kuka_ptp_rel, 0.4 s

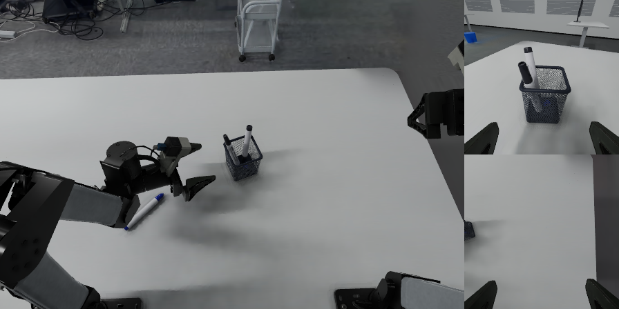R joints -12 76 99 -85 -7 -12, 272 -348 305, 48 2 -88, 2 -100 -1, 92. L joints -18 103 27 61 51 10, 313 72 98, 35 -92 -17, -93 -36 4, 92. Camera -2 16 698, 49 -2 -87, -4 -100 0

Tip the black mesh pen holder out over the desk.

L: PTP_REL {A1 -1.39, A2 2.77, A3 1.49, A4 2.30, A5 -1.58, A6 -0.27}
